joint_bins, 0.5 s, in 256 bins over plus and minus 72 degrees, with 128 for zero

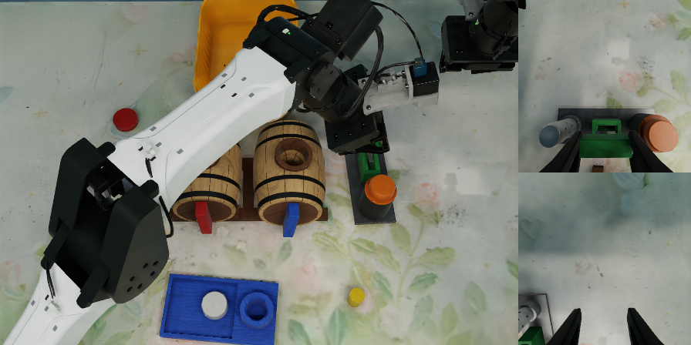R joints 2 135 127 -68 -2 0, 516 -288 100, 24 3 -97, 3 -100 -3, 44. L joints -42 148 142 -55 26 37, 397 -155 106, 4 -62 -78, -100 -6 0, 44. Camera 11 4 730, 46 0 -89, 0 -100 0

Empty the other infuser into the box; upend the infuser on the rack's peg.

128 128 129 128 128 128 121 128 128 127 128 128 128 0
